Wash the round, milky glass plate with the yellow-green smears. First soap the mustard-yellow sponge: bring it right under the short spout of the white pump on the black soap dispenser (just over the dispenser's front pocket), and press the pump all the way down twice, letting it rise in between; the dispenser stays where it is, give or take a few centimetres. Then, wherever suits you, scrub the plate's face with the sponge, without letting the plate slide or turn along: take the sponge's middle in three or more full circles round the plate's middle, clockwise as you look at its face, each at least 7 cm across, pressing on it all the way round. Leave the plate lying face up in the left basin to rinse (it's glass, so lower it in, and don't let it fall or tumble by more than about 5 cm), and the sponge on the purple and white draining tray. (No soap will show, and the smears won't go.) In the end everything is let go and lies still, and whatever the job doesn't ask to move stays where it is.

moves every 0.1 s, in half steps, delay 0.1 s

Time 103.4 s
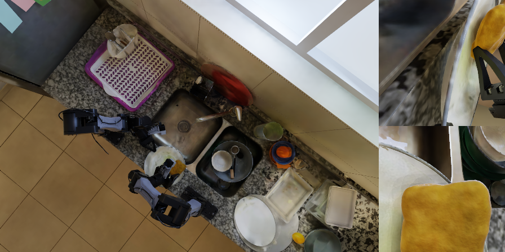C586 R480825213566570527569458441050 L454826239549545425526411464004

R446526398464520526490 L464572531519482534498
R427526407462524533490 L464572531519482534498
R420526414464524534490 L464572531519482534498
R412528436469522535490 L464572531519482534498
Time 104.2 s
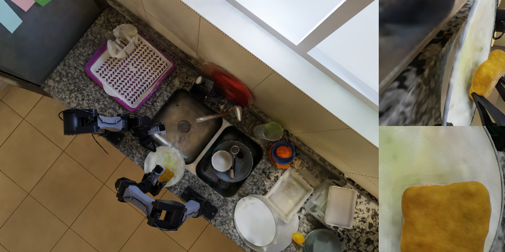C586 R464823204556581518572462442050 L454826238549545425526411464004

R417526511492510533490 L464572531519482534498
R433528505491510529490 L464572531519482534498
R438530511494510527490 L464572531520482535498
R441532517497508527490 L464572531520482535498
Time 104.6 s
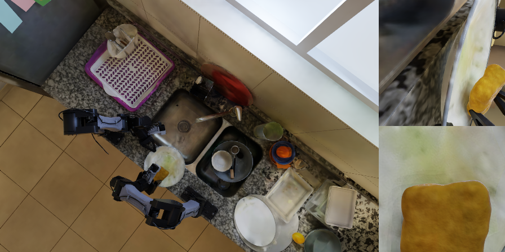C586 R458823206552583518574467441050 L454826238549545425526410464004

R442532521497508527490 L464572531520480535498
R445534522500506527490 L464572531520480535498
R445534522500506527490 L465572533520480535498
R443534523500504527490 L465572533520480535498
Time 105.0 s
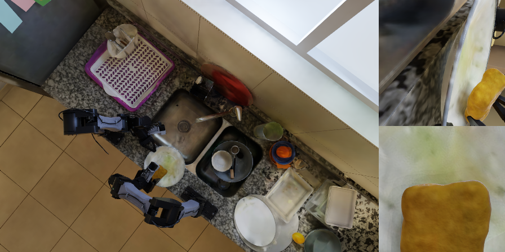C586 R456823208551584517573468440050 L454826238549545425526410464004

R440534526502504527490 L464572531520482535498
R441534527502504527490 L464572531520482535498
R441534527502502527490 L464572531520482535498
R444534524502502527490 L464572531520480535498
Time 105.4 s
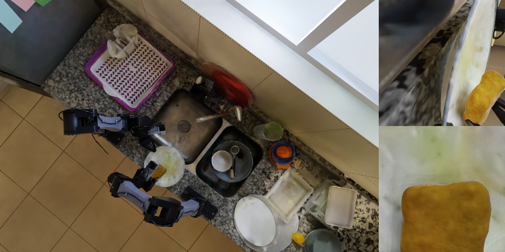C586 R455823209551584517573468439050 L454826238549545425526410464004

R445534522502502527490 L464572531520480535498
R446534520502502527490 L464572531520480535498
R446534520502502527490 L465572533520480535498
R448536519502502527490 L464572531520480535498
R448536519502502527490 L464572531520480535498
R448536519502502527490 L464572531520480535498
R448536519502504527490 L464572531520480535498
R449536518502504527490 L464572531520480535498
R449536518502504527490 L465572533520480535498
R449536518502504527490 L465572533520480535498
R449536518501504526490 L464572531520480535498
R461524516502502530490 L470560526515484529498
R472514514502502533490 L474550522513488524498
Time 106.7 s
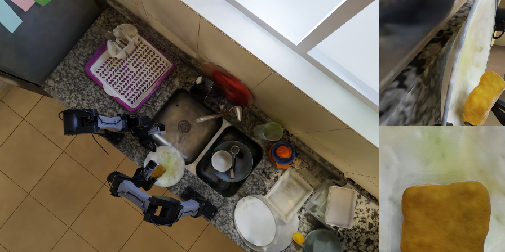C586 R454823210551584517573469439050 L454826238549545425526410464004

R498492510501502541490 L482532516509492516498
R522470504500500545490 L489514509504496507498
R552438499498498549490 L491502502500500503498
R571416494495496549490 L493490495494506500498
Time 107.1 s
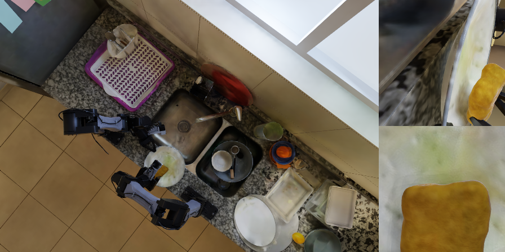C586 R458821211540589519576479438050 L454826238549545425526410464004

R588414492495490544490 L491470492492508499498
R599420489496482538490 L487450488487510501498
R616436490499466520490 L497416497489506496498
R625448492504454507490 L511394506489500494498
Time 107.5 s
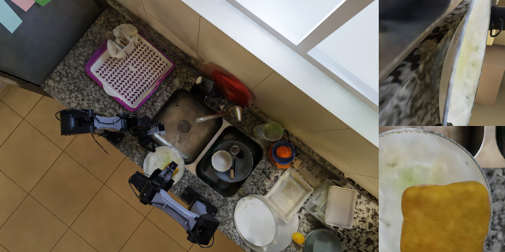C586 R476803212518596524580500440050 L452824238548545425529411465003

R631458498510442496490 L548394540495482488498
R634464505515434490490 L580400571503464482498
R623468510518432487490 L591422593507452486498
R607470513518430484490 L592432600509448489498
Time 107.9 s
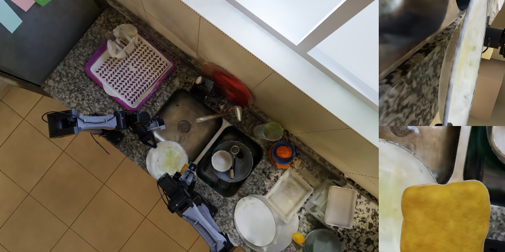C586 R496796211513594532589504454050 L457817246557548433536413467003

R573478514515434487490 L593430602511448488498
R546484516513436491490 L599426605512448484498
R516490521513442497490 L601446601515450490498
R500492527514450501490 L601468595516450494498
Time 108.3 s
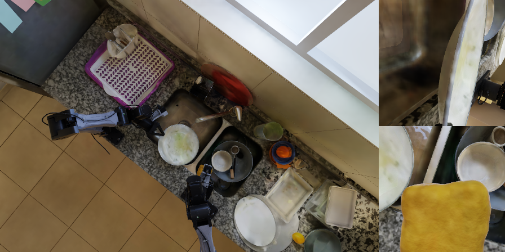C586 R513792210514591538595498469050 L467817261569557456551418473003

R485492532517458504490 L593498568516462500498
R480490535519468507490 L586518544515474503498
R480488535521478506490 L581520523514484498498
R482488537522484507490 L582512509512492492498
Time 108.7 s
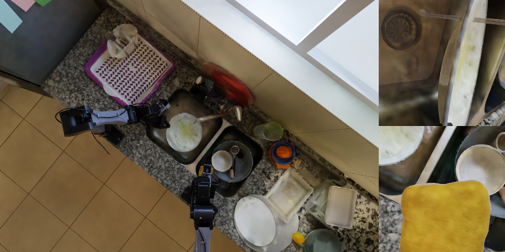C586 R515793209510592537599496483050 L472829271563574475571433479003

R483488536522488507490 L582496506509494486498
R483488536521492509490 L584488509508496485498
R483488536521492509490 L582484509508496482498
R485488537522492510490 L575484507507498483498
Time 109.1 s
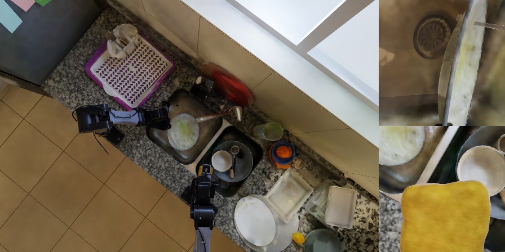C586 R515793209510592537599495486050 L473841271552583481581445478003

R486488536522494510490 L564484503505498485498
R485488537522492507490 L548492503505498490498
R486488536522494507490 L535500504505496496498
R486488536522494507490 L524508503504496502498
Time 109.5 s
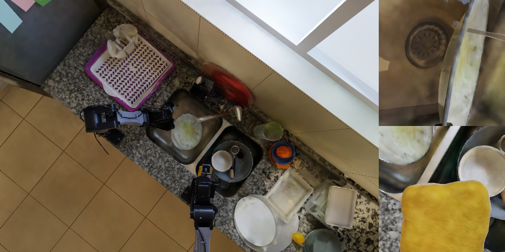C586 R514793209509593537599496486050 L477843271552583482580445478003

R486488536522494507490 L518504506
R486488536522494507490 L512502505
R486488536522494507490 L508500506
R487488537522494507490 L507500508
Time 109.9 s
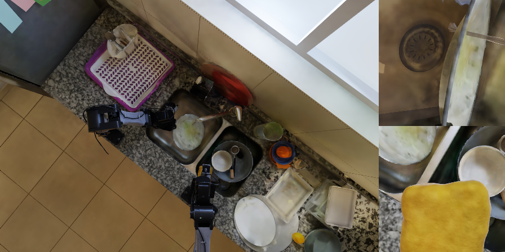C586 R514793209509593537599496486050 L479844271552583482580445478003

R486488536522494507490 L507500508
R489488536521496509490 L507500508
R489486536522496507490 L507500508
R489486536521496506490 L507500508
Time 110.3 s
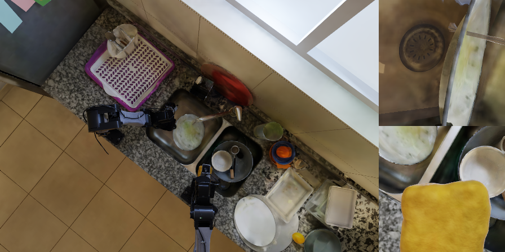C586 R514793209508592537599497487050 L479844271552583482580445478003

R490486535521494506490 L505500506
R490486535519496507490 L501500504
R490486535521496506490
R490486535521496506490
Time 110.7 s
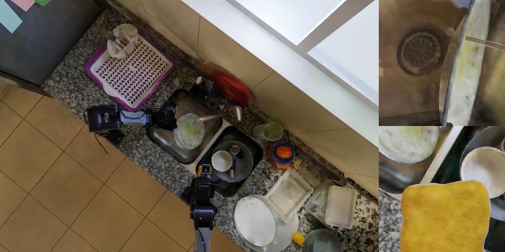C586 R514793209508592538599497487050 L480844271553584484581445478003

R490486535521496506490
R490486535521496506490
R490486535518496506490
R490486535518496506490
R492486533518496506490
R490486535519496507490
R490486535518496506490
R490486535520496504490
R490486535520496504490
R493486535520496504490
R493486535520496504490
R493486535520496504490
R493486535520496504490
R493486535520496504490 L496510501501500502509
R490486535520496504490 L491520502502500506500
R490486535520496504490 L487536503503500513500
R493488532518496506490 L483550502503502516500
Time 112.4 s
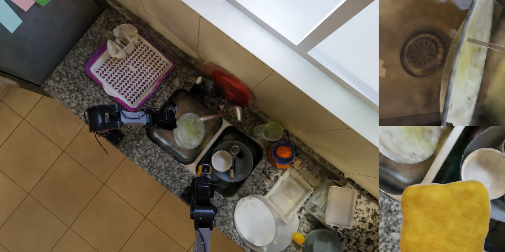C586 R514793210508592539599497487050 L479845272551585486582447478004

R492488531517496504490 L484554500504502517509
R492488528515496505490 L480554499503502519500
R492488528517498504490 L482542497502504514500
R494488529517498504490 L480540496502504514509
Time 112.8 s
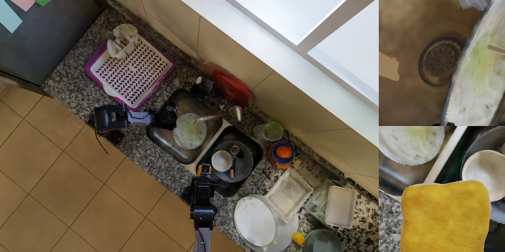C586 R513793210507592539599498488049 L478852273544589488586454478007

R492488528517498504490 L478542496502504514500
R495488528515498505490 L475546495502504517500
R495488528515498505490 L479534494501504513500
R494488527515498505490 L485526492501506510500
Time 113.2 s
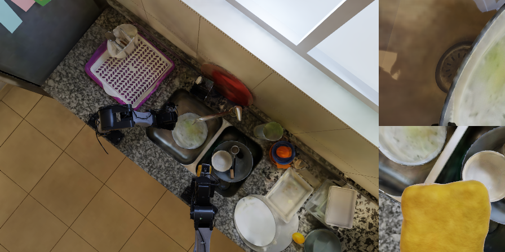C586 R513792210507592540599498488049 L476857274539592490589460478008

R494488527517498504490 L488524492499506508500
R495488528515498503490 L485528492499506511509
R495488528515498503490 L482532492499506511500
R495490528515498503490 L484528490498506510500
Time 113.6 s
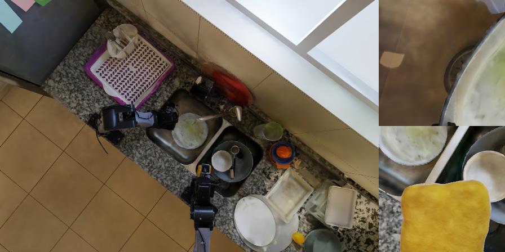C586 R513792210506592540599498488049 L474860274534594492591465478007

R495490528514500504490 L499518490497506503500
R495490528515500503490 L508508491497506497500
R495488528515500503490 L509504489497506497500
R497488527515500503490 L508502488496508495500
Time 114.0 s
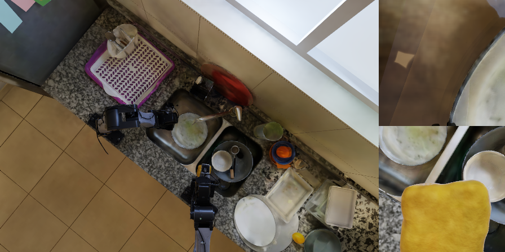C586 R513793210506592540599498488049 L472862274530595493592469478007

R495488528514500504490 L506502489496506495500
R495488528514500504490 L506502489496506495500
R495488528515500503490 L506502489496506495500
R497488527515500503490 L506502489496506495500
R497488527515500503490 L506502489496506495500
R495488528515500503490 L506502489496506495500
R495488528515500503490 L505504488496506498500
R495488528515500503490 L504504489496506498500
R495488528515500505490 L504502489496506498500
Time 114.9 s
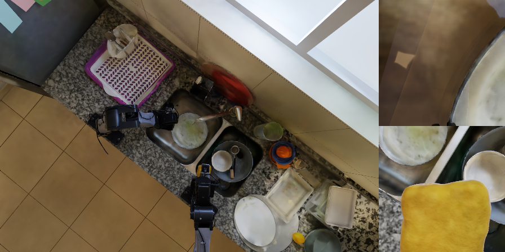C586 R513793210506592540599498488049 L472863274530595493592469477007

R495488528515500505490 L506500492495504497500
R497490524514500504490 L506500492496504495500
R496490522513498502490 L506500492497504497500
R494492521511498504490 L506500492497504497500
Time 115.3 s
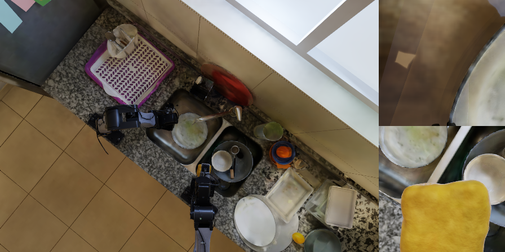C586 R513792211506591541599498488049 L472863274530595493592469477007

R496492520511498504490 L506500492497504497500
R497492521511500504490 L506500492495504497500
R497492521511500504490 L505500493495504497500
R494492521511498504490 L505500493495504497500
R494492521511498504490 L506500495
R496492520511498504490 L505500493
R497492521511500504490 L505500493
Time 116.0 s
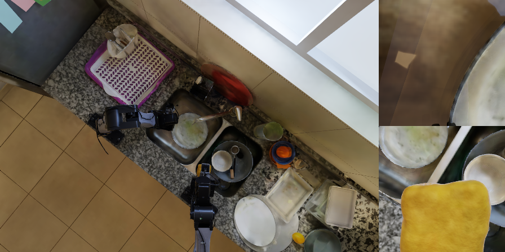C586 R513792211506591541599498488049 L472863274530595493592469476007

R496492520511498504490 L505500493
R494492521511498504490 L505500493
R494492521511498504490 L506500495496502498525
R496492520511498504490 L505500493496502498525
R496492520511500504490 L506500495497502497514
R496492520511500504490 L507496496
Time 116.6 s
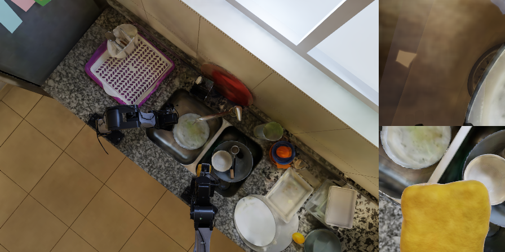C586 R513792211506591541599498488049 L472863274529595492592470476031

R496492520511498504490 L507496496
R497492521511500504490 L507496496
R496492520511500504490 L507486496
R496492520511498504490 L505476496499500498500
R496492520511498504490 L503452497498500501500
R496492520511498504490 L500428497500500503500
R483492533514496504490 L503388497
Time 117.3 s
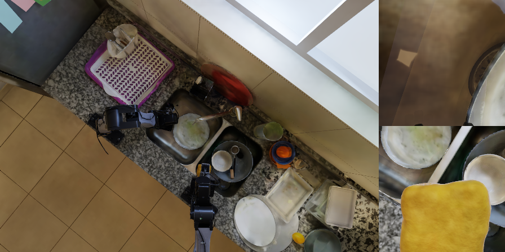C586 R513792211506591541599499488049 L471862274528596492592470475032

R471494546514494504490 L503364495
R448496571517490504490 L496342493
R437498592517490504490 L485332489502500506500
R422500618521490503490 L471326494502498509500
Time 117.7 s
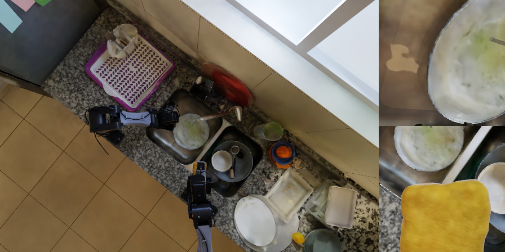C586 R507793215501590543600501497050 L475842273533594492591466475032

R413498634525490505490 L459326499505498512500
R402492646529488506490 L430340523509494513500
R396486651533488508490 L406352547514492517500
R391474658539486511490 L378380579520488517500
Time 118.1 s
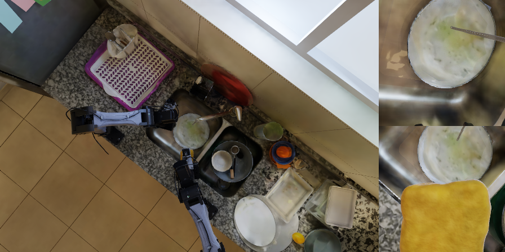C586 R493799229497591541600500508050 L475815273535593493590464473032

R385460663543484513490 L365396607524486516500
R382458666542484514490 L357412616527486516500
R379462663540480513490 L359416615529490515500
R378466659537478513490 L362416612532494512500
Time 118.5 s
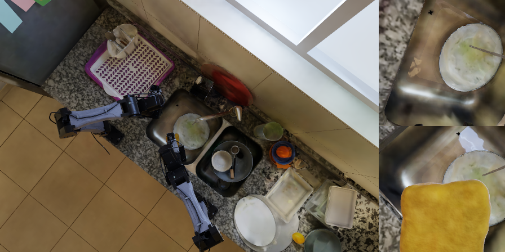C586 R475801251489587548598502519050 L457798291531595506593471479032

R376466656537476513490 L363416611532496512500
R371466654536474514490 L363414608530496511500
R369468651535470512490 L368414604530498511500
R368470647533470514490 L370416600530500511500
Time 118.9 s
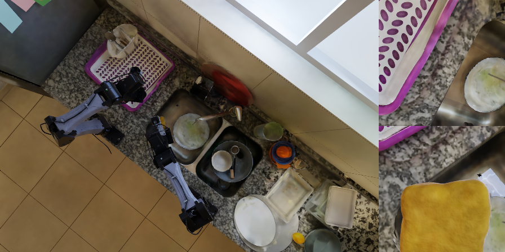C586 R461802268484583553596501528050 L441788308528594519595475483032

R367472642530468513490 L373416594530502511500
R367476639530468513490 L376414592529504509500
R367482637527466513490 L382414589528504508500
R373506631523468512490 L399424579525506507500
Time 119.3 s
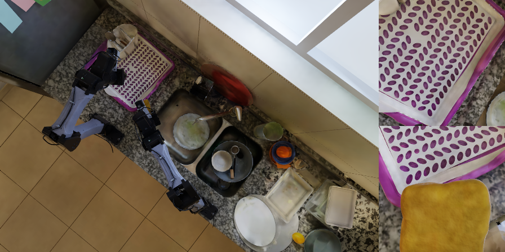C586 R441803291473577558591501541050 L418774329522590537598482488032

R381526625519472510490 L418438571519508507500
R403552605514478507490 L441450551514510504500
R423570585508482503490 L452454542514508501500
R443570563503486503490 L467464523510508499500
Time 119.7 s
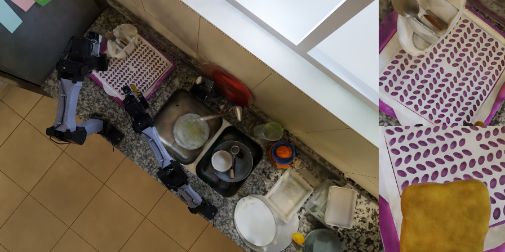C586 R428810308467573559588500548050 L407767341518588544598486487032

R454564551501490502490 L479470513509506498500
R465550539501492502490 L491478502506506498500
R471540531501492502490 L496482495
R476530524501492502490 L498484494
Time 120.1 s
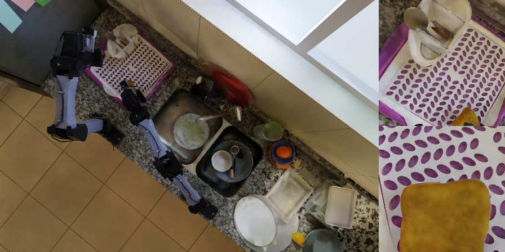C586 R423821315467575558587500550050 L403765344519587546598487484032

R477524520500492503490 L498484494
R482518513501494504490 L498484494
R484512509501494504490 L496484495
R487510506503494503490 L495484494
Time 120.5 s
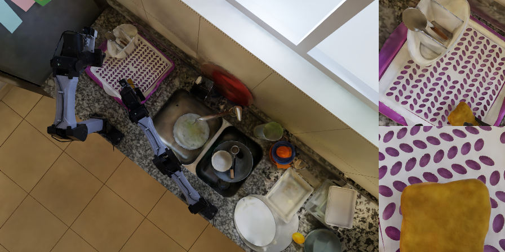C586 R422824317467575557586500551050 L404765344519587546598487483032

R487510506503494503490 L496484495
R485508507504494505490 L495484494
R485508507504494505490 L498484494
R485508507504494505490 L498484494
R485508507504494505490 L498484494
R485508507504494505490 L496484493
R488508508504494505490 L496484493
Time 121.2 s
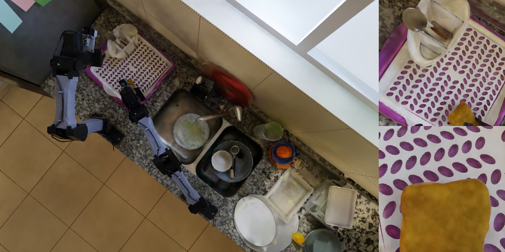C586 R422824317467575557586500551050 L404765344520587546598487483032

R489506509503496503490 L498486494
R491502508 L498486494
R494498508 L498486494
R497494505 L498486494
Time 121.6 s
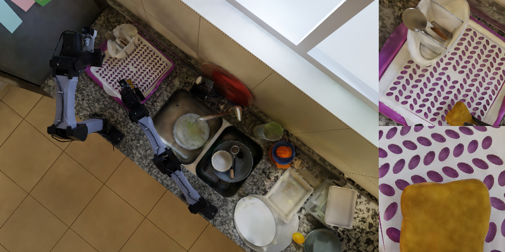C586 R421826317465575556585500552050 L403764344520587546598487483032

R497496505 L498488494
R497494505 L498488494
R497494505 L498488494
R497494505 L498488494
R497494505 L498488494
R497494505 L498488494
R497494505 L499488496
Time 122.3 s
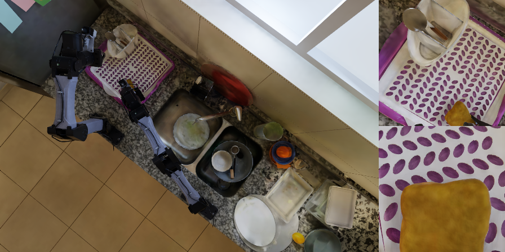C586 R421826317465575556585500553050 L403764344520587546598486483032

R498496504 L499492496
R498496504 L499492496
R498496504 L499494496
R498496504 L499494496
R498494504501500502529 L500494497
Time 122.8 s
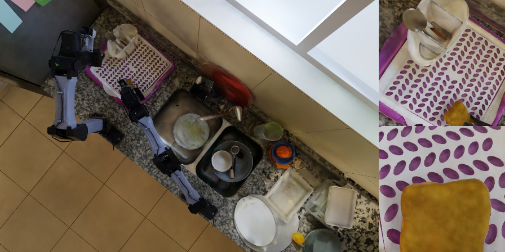C586 R420826317465575556585500553049 L403764344520586546598486483032

R498492504501500502529 L500494497
R498488501501500502525 L500494497
R502486499 L500494497
R505476493 L500494497
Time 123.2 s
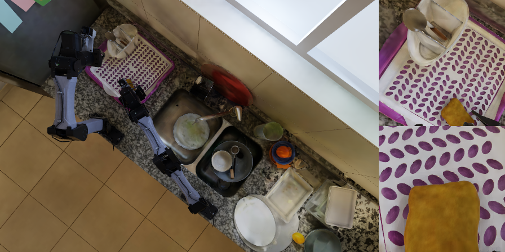C586 R420825318464574557585501553077 L403764344520586546598486483032

R508464488 L500494497
R517438474 L500494497
R525406462 L499496498
R537358442507500505500
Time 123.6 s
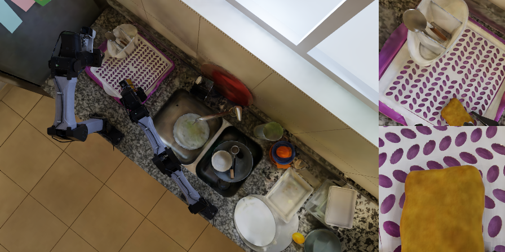C586 R422828315466577554585501553077 L403763343521586547598486483032

R549330426511500506500
R557326413512500508500
R557330416516500510500
R551358427515500508500
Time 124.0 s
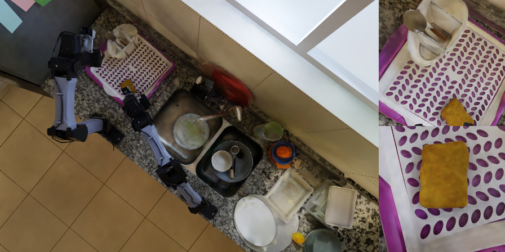C586 R430811302467578552585501553077 L403763343521586547598486483032

R546386437511500506500
R534416454510500505500
R528440465505502503500
R522458476
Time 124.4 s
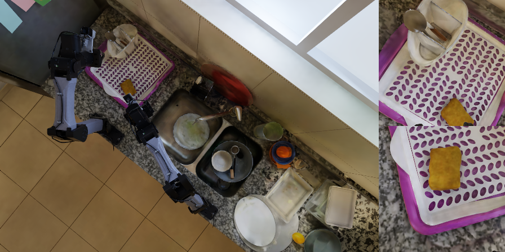C586 R435797293464575555585501553077 L403763343521586547598486483032

R517464486
R515466487
R515466487
R515466487
R515466487
R515466487
R515464487
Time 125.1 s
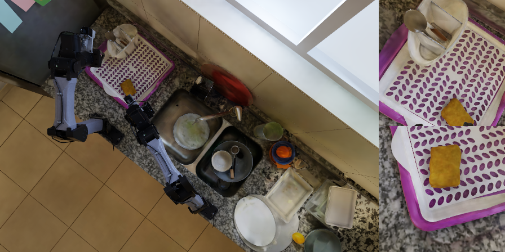C586 R435797292464575555585501553077 L403763343521586547598486483032

R512466490
R512470492
R512476492
R512476492
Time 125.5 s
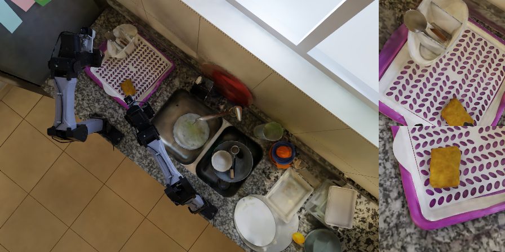C586 R436795292464575556585501553077 L403763343521586547598486483032

R512476492
R512476492
R512476492
R512476492
R510478494
R509486495
R506498498
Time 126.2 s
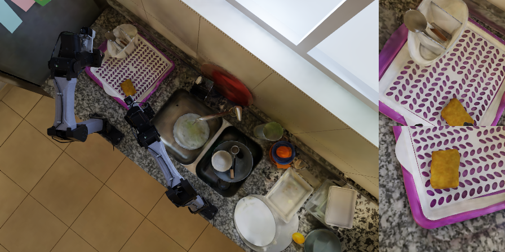C586 R436792291463574557584501553077 L403763343521586547598486483032

R504506499
R504508499
R504506502
R504506502
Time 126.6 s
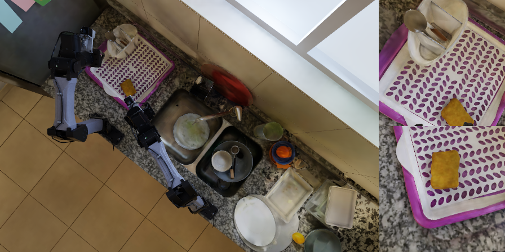C586 R436791290463573557584501553077 L403763343521586547598486483032

R504506502
R503506500
R503506500
R503506500
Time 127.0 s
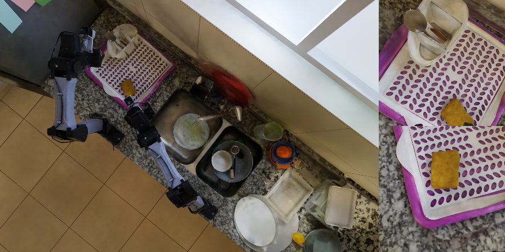C586 R436791290463574557584501553077 L403763343521586547598486483032

R504506502
R504506502
R503506500
R503506500
